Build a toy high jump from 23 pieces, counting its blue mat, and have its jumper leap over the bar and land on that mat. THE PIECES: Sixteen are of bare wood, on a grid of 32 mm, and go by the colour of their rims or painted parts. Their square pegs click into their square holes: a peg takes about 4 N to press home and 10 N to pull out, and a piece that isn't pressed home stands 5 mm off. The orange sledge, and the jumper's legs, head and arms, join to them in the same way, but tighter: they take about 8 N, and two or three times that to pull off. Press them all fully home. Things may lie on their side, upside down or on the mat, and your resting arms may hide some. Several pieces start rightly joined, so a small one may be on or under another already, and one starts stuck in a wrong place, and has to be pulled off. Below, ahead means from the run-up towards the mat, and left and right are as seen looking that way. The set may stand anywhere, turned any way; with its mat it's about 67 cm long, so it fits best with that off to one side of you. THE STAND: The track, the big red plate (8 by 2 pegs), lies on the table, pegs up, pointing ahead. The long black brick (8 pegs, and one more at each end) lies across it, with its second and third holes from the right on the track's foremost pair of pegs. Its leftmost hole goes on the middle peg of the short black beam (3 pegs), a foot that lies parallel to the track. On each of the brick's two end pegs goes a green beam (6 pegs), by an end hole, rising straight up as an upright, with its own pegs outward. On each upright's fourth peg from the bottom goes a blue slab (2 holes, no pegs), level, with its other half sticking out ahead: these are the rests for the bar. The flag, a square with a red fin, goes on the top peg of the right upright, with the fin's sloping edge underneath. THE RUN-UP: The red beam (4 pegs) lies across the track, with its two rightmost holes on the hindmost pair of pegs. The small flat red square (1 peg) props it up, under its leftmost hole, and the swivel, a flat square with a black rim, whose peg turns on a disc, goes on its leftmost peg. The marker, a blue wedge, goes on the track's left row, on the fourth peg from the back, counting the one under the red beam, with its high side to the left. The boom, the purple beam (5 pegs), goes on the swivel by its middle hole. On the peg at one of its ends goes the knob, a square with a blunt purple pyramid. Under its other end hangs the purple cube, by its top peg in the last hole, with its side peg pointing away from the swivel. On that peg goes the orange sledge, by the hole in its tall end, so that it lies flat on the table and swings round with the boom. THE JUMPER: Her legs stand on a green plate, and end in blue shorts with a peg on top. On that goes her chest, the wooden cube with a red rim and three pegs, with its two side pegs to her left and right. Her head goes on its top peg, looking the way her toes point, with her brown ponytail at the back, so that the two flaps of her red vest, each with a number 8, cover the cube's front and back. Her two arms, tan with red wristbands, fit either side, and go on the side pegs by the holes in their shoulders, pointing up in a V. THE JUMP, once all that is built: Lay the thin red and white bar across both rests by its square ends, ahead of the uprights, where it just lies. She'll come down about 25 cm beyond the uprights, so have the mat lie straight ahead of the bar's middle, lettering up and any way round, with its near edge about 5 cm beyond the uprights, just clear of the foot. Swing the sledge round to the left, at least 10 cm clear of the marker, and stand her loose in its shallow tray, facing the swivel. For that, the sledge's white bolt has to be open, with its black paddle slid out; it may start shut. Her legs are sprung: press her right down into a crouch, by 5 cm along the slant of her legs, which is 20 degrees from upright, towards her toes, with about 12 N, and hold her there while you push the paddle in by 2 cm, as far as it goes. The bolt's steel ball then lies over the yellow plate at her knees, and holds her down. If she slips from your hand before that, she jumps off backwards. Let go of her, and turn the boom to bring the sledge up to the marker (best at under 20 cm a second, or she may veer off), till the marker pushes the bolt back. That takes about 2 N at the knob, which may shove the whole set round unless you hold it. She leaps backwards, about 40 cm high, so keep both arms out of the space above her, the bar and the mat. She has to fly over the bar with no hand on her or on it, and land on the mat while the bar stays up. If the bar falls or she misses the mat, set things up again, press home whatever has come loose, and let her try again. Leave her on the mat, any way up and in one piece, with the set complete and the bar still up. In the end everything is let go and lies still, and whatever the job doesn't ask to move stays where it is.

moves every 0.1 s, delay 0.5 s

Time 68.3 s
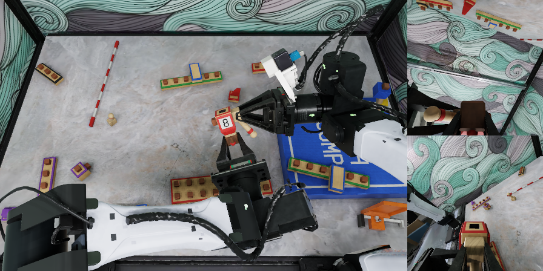C563 R517619320401511499506558581020 L515630314487513598406528483026

R488512483493494499490 L525491492498507490490
R491509488495496499490 L518493495499504493490
R493506491497497499490 L513495497499503494490
R495506493497498499490 L511497498499502495490
R497504495498499500490 L507498498499502496490
R499502497499499500490 L505499499500501497490
R501501498500500500490 L502499500500500498490
R503500500 L500500501
R505499501501501500490 L497501501500499499490
R505499501 L497501501
R504499500 L498501501
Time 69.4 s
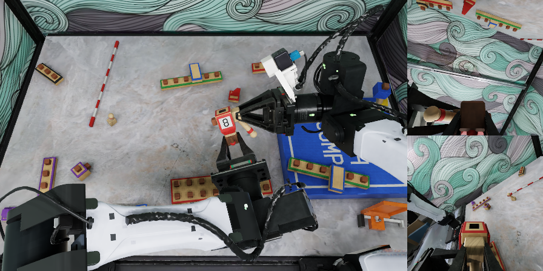C563 R517619320401511499506558581020 L515629314487513598406528483026

R504499500
R502499500 L500500500
R500500499
hold
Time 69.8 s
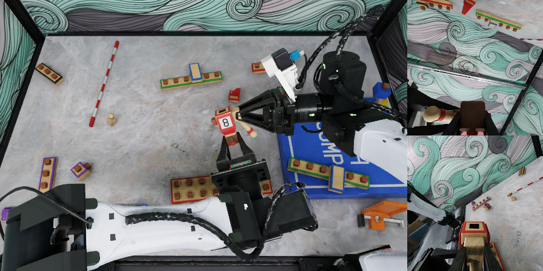C563 R517619320401511499506558581020 L515629314487513598406528483026

hold
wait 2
L501500500501500500521
L501500500501500500521
L501500500501500500516
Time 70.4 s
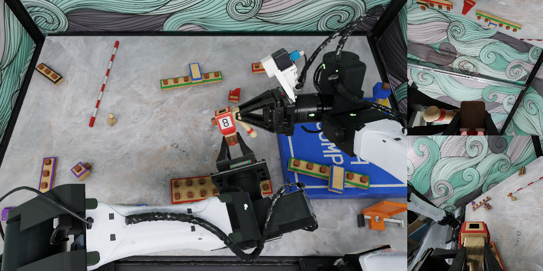C563 R516619320401511499506558581020 L515629314487514598406529483026

R500501498
R500502497
R500501497
R500500498 L500500497
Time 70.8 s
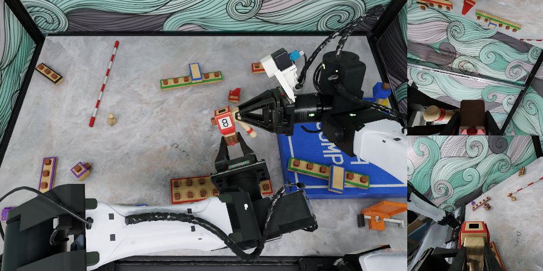C563 R516619321401511500506557582020 L515629314487514598406529483038

L501500493
L502499484
L505497476
R499492500 L503501475500499499500
